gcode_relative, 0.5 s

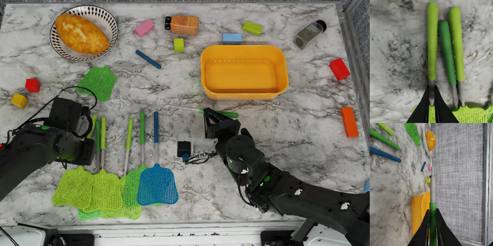R 301 -76 140, 88 39 -28, 32 -4 95, 12. L 241 254 15, 16 -3 -99, -17 -99 0, 8. Camera 6 -4 850, 36 -2 -93, -2 -100 2

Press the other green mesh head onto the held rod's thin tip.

T1 G91 G1 X0.0 Y0.0 Z0.0 A0.0 B0.0 C0.0 S0.0
T2 G91 G1 X-0.7 Y-11.2 Z3.3 A-0.3 B0.5 C9.6 S0.0
